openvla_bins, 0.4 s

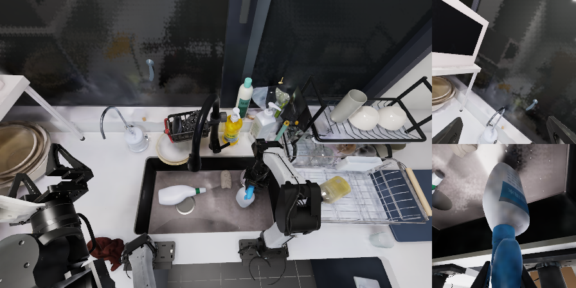R 151 197 820, -20 74 64, 92 38 -14, 29. L -329 38 349, -53 -79 31, 80 -58 -12, 95. Camera 1079, 4 -50 -87

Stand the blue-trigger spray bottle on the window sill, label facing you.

145 142 126 135 78 41 0 128 128 128 128 128 128 255
